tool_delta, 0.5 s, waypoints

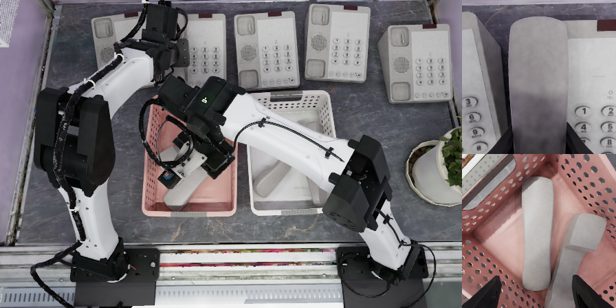R -76 688 200, -21 97 -15, -74 -6 67, 73. L -161 732 516, 1 79 62, 100 0 -1, 44. Camera 796, -1 95 30, 100 1 0

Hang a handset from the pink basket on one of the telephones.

R505510535500503503501 L500500500500500500523
